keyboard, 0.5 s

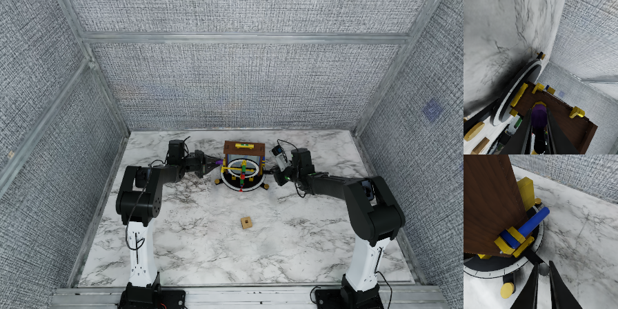R 175 822 588, -46 63 63, 81 -1 59, 15. L -58 798 610, 88 31 36, 6 -82 56, 22. Camera 885, 0 78 63, 100 0 0

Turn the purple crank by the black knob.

R> d1 x1 L> f2 s5 i20 l3 x7
